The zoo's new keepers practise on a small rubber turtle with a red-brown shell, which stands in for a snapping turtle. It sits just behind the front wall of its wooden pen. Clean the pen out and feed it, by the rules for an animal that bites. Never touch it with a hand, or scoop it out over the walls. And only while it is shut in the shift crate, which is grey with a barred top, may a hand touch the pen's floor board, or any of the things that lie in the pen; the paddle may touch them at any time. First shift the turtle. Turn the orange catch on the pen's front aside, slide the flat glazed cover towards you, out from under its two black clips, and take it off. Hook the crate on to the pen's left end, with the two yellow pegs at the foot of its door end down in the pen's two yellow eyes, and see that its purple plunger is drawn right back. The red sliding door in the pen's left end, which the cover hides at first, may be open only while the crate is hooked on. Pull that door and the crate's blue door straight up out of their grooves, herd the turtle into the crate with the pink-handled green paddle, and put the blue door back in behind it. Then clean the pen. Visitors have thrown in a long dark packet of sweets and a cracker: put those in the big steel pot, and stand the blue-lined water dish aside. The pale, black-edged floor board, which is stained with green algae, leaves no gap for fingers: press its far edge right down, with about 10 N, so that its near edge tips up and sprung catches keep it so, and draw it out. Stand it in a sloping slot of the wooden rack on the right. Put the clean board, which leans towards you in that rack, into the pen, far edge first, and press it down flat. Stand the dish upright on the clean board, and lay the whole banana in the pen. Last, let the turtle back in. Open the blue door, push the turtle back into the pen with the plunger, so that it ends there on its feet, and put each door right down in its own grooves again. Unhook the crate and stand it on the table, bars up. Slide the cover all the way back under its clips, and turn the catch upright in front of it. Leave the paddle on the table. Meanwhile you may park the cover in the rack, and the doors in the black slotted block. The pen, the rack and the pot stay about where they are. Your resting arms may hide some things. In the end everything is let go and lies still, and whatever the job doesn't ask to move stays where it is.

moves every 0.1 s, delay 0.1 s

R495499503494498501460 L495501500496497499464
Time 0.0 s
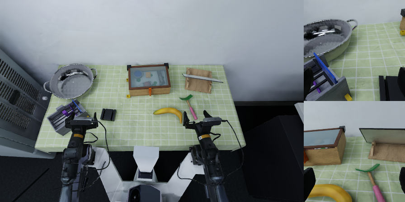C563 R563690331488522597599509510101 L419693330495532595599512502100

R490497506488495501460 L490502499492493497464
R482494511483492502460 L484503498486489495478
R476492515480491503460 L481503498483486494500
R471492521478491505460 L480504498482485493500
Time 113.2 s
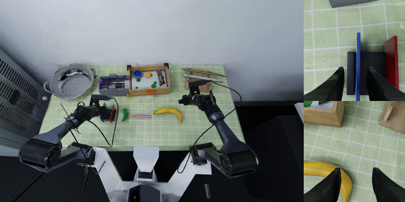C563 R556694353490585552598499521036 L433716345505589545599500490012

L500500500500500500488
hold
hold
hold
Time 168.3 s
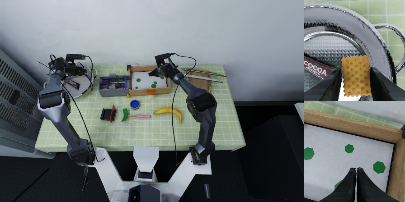C563 R513700405482582555595500532000 L392704405502589546600500497033

R471516526 L475533521497498499490
R472520527 L477538517496499499490
R478519520 L483534512497499499490
R485522514 L490535507
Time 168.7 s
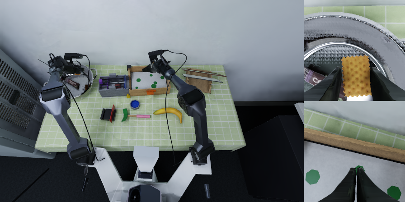C563 R504705414482582555595500531000 L385713411501590544600500498033

R490523509 L495535503
R492523508 L496534503
R493521507 L497533501
R494518506 L497529499
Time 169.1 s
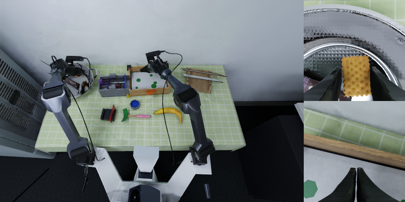C563 R503711417483583553595500531000 L384720412501590544600500498033

R494515505 L498524499
R494512505 L498520499
R495510505 L498519499
R495510504 L498519498
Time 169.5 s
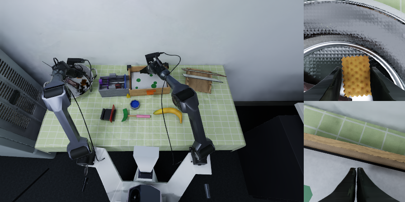C563 R502715418483583553595500531000 L384723413501590544600500498033

R495510504 L499519498
R495510504 L499519497
R495507503 L499517497
R495504502 L499515497
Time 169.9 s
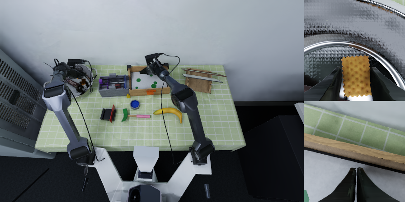C563 R502718419483583553595500531000 L384725413501590544600500498033

R496502502 L499514498
R496502502 L499513498
R496502501 L499510498
R496502501 L499506498
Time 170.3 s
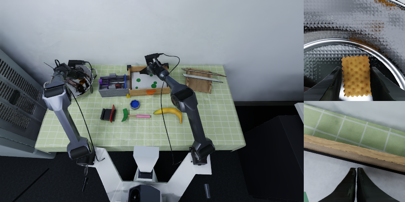C563 R501718420483583553595500531000 L384728412502590543600499498033

R497502501 L499502499
R498501500
hold
hold
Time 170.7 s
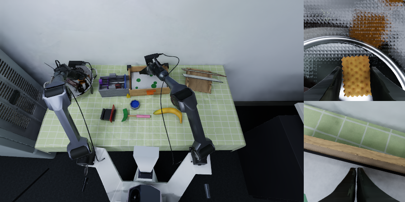C563 R501718420483583554595499531000 L384729412502590543600499499033

hold
hold
L500500500499500500518
L500500500499500500518
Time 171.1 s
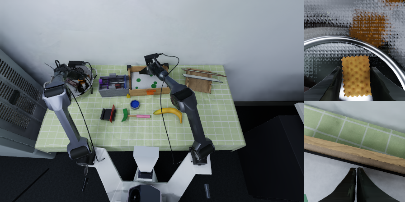C563 R501718420483583554595499531000 L384729412501590543600499499037

L500499500500500500512
L500497500
L500482500
L500467500
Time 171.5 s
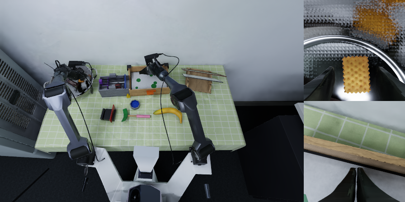C563 R501718420483583554595499531000 L384729412502590543600499499049

L500467499
L500459499
L501455498
L501450496
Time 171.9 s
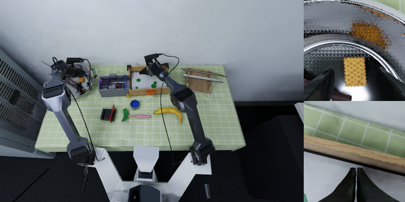C563 R501719420483583554595499531000 L384719412502590543600498499049

L501462496
L507467489501501501500
L514470481
L519469476502502501500
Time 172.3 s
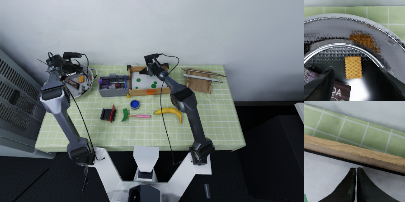C563 R501719420483583553595499531000 L385708410502590544600498498049

L525474472502502501500
L529481469503503500500
L532485469504503500500
L523488480504502500500
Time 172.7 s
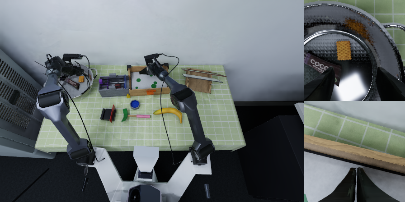C563 R501719420483583553595499531000 L393702399503590544600498497049

R500504501 L523487481505503501470
R500508501 L526486478505503501470
R499512502 L531486472505503501483
R500511502 L524488480504502500500
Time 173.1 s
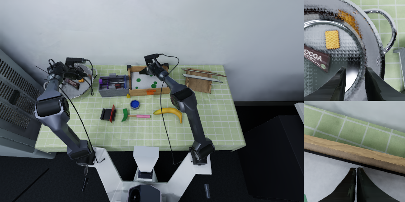C563 R501719420483582554595499531000 L400699391504588547600499494020

R500512501 L524488480504502500500
R500512501 L526488477505502500500
R500513501 L531487471505503500500
R500511501 L524488479504502499500
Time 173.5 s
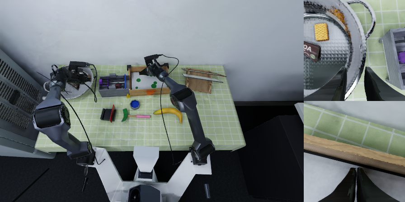C563 R500721420483582554595499531000 L408696382505587550600500491020

R501512500 L524488479504501499500
R501511500 L524489478504501499500
R501512500 L525490476504501499500
R501511500 L521491479504501500500
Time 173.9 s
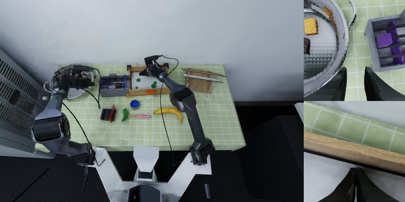C563 R500723420483582554595499531000 L415693375507585552599498490020

R501510500 L514493486503501501500
R501511499 L511494489503501501500
R501512498 L509494490
R501513498 L509494490
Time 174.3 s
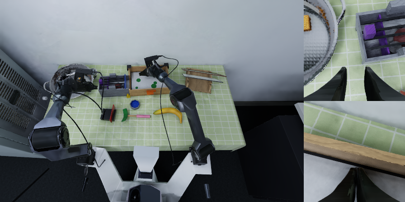C563 R500723421482581555595499531000 L420692370508584554599498489020

R502514498 L508494492
R502514498 L507495492502501501500
R502515497 L507496492
R503516497 L507496492
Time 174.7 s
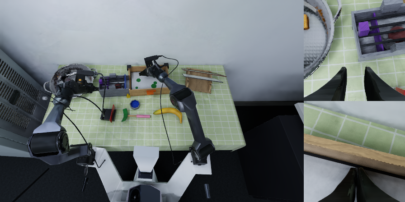C563 R500723421482581556595500531000 L422691368508583555599499488020

R503516497 L507496493
R503516497497501499500 L505496495
R503516496497501499500 L503498497
R503516496497501499500 L502498498
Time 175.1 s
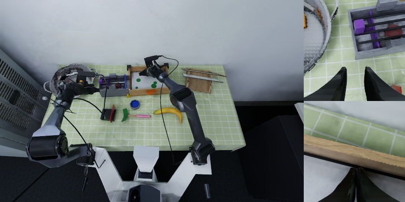C563 R500723421482581556595500531000 L423690366507583555599499488020

R503516496497500498500 L501498498
R503515496496500498500 L501498498
R503514496497500498500 L501498498
R502514496497501498500 L501499499
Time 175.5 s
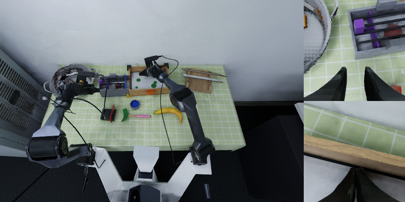C563 R500723421481580556595500531000 L423690366507583555599499488020

R502513496497501499500
R503512496497500498500
R503511496497500498500
R502510496497500499500
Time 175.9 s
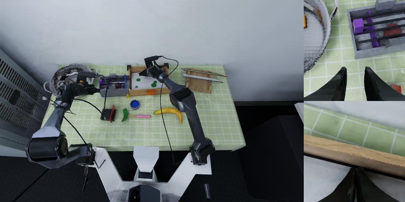C563 R500724421482581556595500531000 L423690366507583555599499488020

R502508497
R501505498
R501503498
R500503497
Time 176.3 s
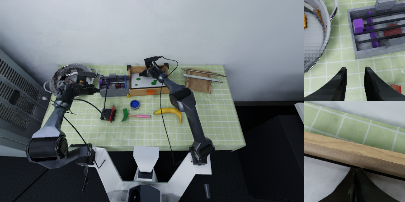C563 R500725421482581556595500531000 L423690366507583555599500488020

R500503497
R500503498
R501503498
R501502498
R501502498
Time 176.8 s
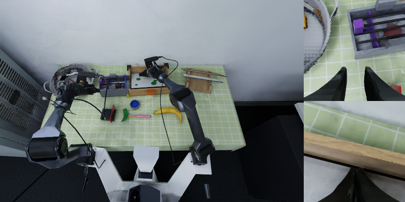C563 R500725421482581556595500531000 L423690366507583555599500488020

R501503498
R501503498
R501502498
R501504499
R501505499
R501506499
R501508499
R501509499
R501511499
R501512499
R501513499
R501513499
R501513498
R501513498
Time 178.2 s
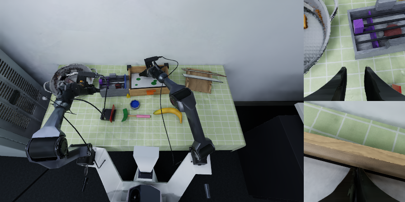C563 R500725421481581556595500531000 L423690366507583555599500488020

R501513498
R501513498
R501513498
R502512498
R502513498
R502513498
R502513498
R502513498
R502513498
R502512498
R502514498
R502516498
R502516498
R502515497
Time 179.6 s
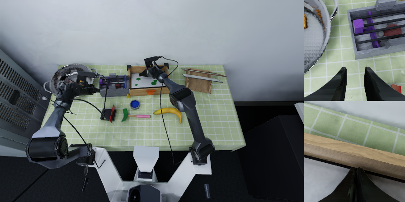C563 R500725422481580557595500532000 L423690366507583555599500488020

R502515497
R502515497
R502515498
R502515498
R502515497
R502515497
R502515497
R502515497
R502515497
R502515497
R503515497
R503516497
R503517497
R503517497
R502513497
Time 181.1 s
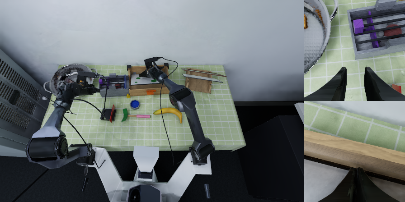C563 R500727422481580556595501531000 L423690366507583555599500488020

R502512497
R502511497
R502511497
R502511497
R502511497
R502511497
R502511497
R502511497
R503512497
R502511497
R502511497
R502498497
R503486495
R503474494
R503461494
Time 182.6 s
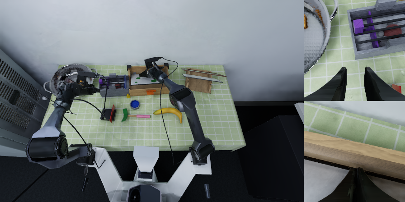C563 R500726421482582555595501530000 L423690366507583555599500488020

R501451492
R498442492503499500500
R496430486506499502500
R494419482509499504500
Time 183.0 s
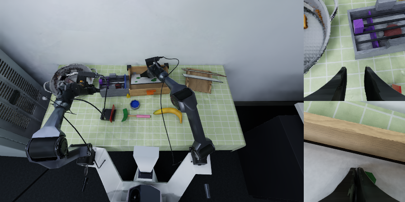C563 R504722413488588546595498530000 L423690366507583555599500488020

R492427492511499506500
R492427496512499507500
R494429496512500506500
R494438499511500506500
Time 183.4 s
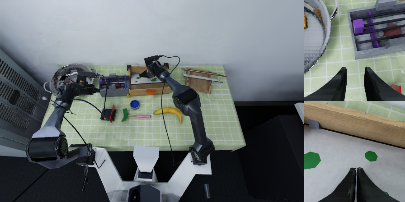C563 R503711406488589545595497531000 L423690366507583555599500488020

R494445506512500506500
R493453511513500506500
R493457513512500506500
R493458514512500506500
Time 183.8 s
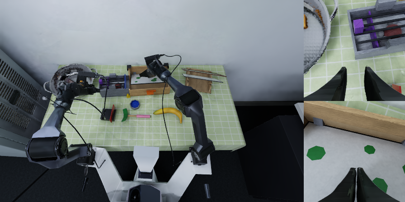C563 R503708404488589544595498530000 L423690366507583555599500488020

R493456514513499506500
R493461513512499506500
R494472510509499505500
R496485507505500503500
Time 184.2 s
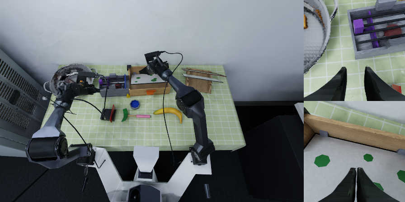C563 R502699407484584552595499531000 L423690366507583555599500488020

R498496503
hold
R500503500
R500503500
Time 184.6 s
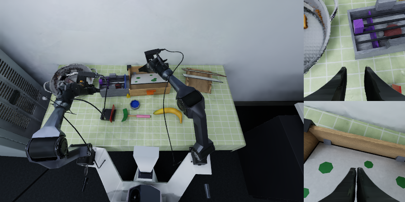C563 R501697408483582554595500531000 L423690366507583555599500488020

R500502500
R500503499
R500503499
R500502499
R500502499
R500502499
R500502500
R501502494500504503500
R502501488500508508500
R501499482502513513500
R501493480503517516500
R500490479504519518500
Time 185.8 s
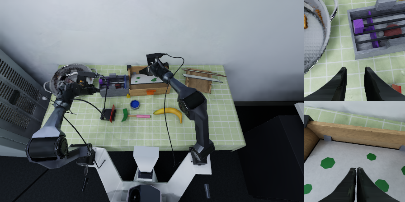C563 R502699402482581556598509518000 L423690366507583555599500488020

R501490478504519518500
R501491478504518518500
R501492479504518517500
R501493483503515515500
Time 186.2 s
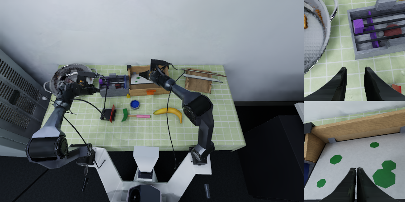C563 R502698395481575563596527498000 L423690366507583555599500488020

R501493486502513514500
R501494489500510514500
R501495489498510516500
R501496491496508520500
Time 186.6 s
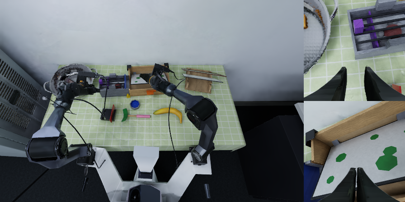C563 R502697390478572566590541484000 L423690366507583555599500488020

R501497493494507522500
R500497495493507524500
R502498497493508525500
R502498498494509524500
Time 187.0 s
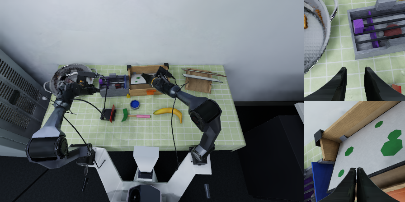C563 R501698387466570563575561473000 L423690366507583555599500488020

R502497498495510524500
R502497498497511523500
R503496498498513523500
R504496499499515521518
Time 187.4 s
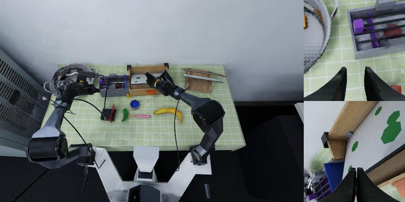C563 R501699386456563564553575462000 L423690366507583555599500488020

R504496500500517520518
R504496499500520518512
R504497499501522516500
R504498497500523513500
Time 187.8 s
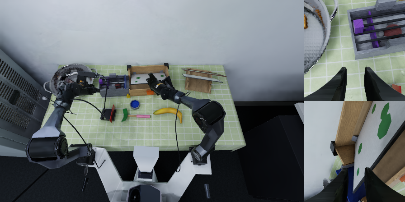C563 R501699385458555572528584452017 L423690366507583555599500488020

R505499497500524510500
R506501498499521506500
R506504498498518504500
R505507500498511502500
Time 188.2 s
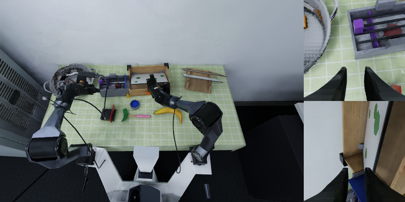C563 R502699384471552581507585448017 L423690366507583555599500488020

R502507501499507501500
R500507502500503500500
R499508502
R500508503
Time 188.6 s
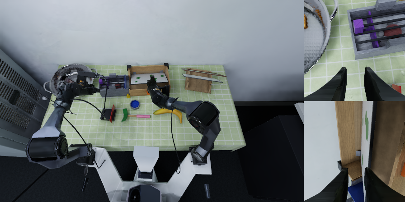C563 R503702384476552582503585447017 L423690366507583555599500488020

R499508503
R500509502
R501510501
R501511501
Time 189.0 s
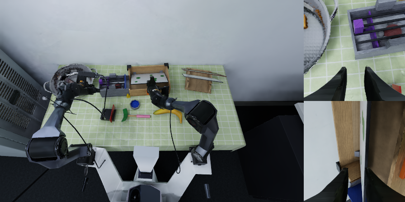C563 R502704384475552582503585447017 L423690366507583555599500488020

R501510501
R501507501
R501504500
R502502500
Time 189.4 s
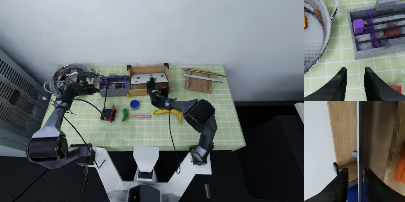C563 R502706385475552582503585447017 L423690366507583555599500488020

R502502500
R502502500
R501502500
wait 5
R500503505
R500507511
R501508515500501500500
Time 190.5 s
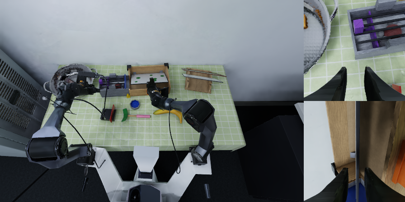C563 R502708385476553582505585447017 L423690366507583555599500488020

R500506516
R499503513
R499500509
R498500508
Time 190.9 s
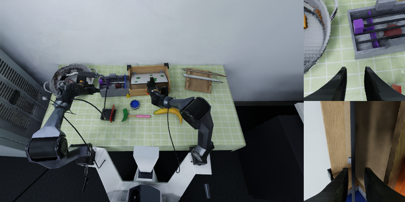C563 R503711389477553582505585447017 L423690366507583555599500488020

R498500509
R498502510499501501500
R499502510
R498501508
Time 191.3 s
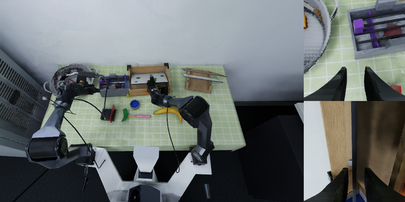C563 R503712391477552582505585447017 L423690366507583555599500488020

R499501504
R499500502
R499499502
R498499502
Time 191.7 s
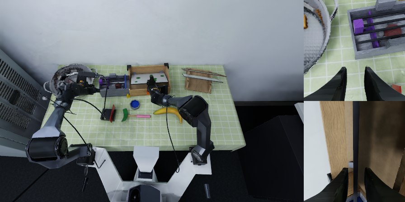C563 R503712392478552582505585447017 L423690366507583555599500488020

R498499501
hold
hold
hold
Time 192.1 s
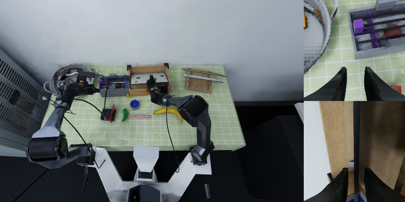C563 R502712392477553582504584446017 L423690366507583555599500488020

hold
R500500501500500500483
R500500500500500500483
R500500500500500500495
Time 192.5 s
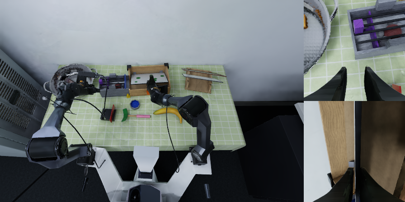C563 R502711393477553582504584447004 L423690366507583555599500488020

hold
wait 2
R501496491
R502492483
R503487478
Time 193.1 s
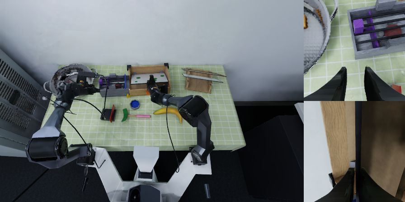C563 R503710391477553582504584447004 L423690366507583555599500488020

R502485476
R502479481
R502473485
R501461488
